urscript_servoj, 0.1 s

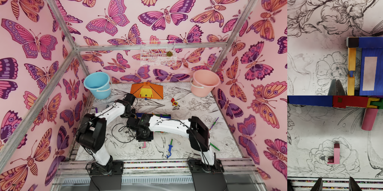R joints 69 119 98 -68 0 67, 146 69 91, -1 2 -100, 1 -100 -2, 34. L joints -24 98 64 -42 -5 -18, 331 177 75, 27 -3 -96, -8 -100 1, 0. Camera -118 65 872, 63 0 -78, -2 -100 -2
servoj([1.1993, 2.0719, 1.7090, -1.1902, -0.0061, 1.1755]) # right
rq_move(161) # right
servoj([-0.4181, 1.7040, 1.1249, -0.7317, -0.0839, -0.3076]) # left
rq_move(255) # left

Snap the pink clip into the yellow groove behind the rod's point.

servoj([1.2054, 2.0905, 1.6842, -1.1589, 0.0146, 1.1963]) # right
rq_move(160) # right
